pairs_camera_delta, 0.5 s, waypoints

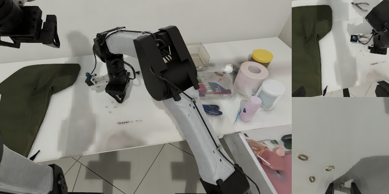R -94 4 744, 2 69 73, 17 -72 68, 23. L -258 -127 468, 2 25 97, 100 1 -2, 94. Camera 560, -1 -68 -73

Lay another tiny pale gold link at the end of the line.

R: position x=+1 y=-1 z=-3 rotation rx=-0.1 ry=-0.2 rz=-0.2 grip=-22 | L: position x=+0 y=+0 z=+0 grip=+1
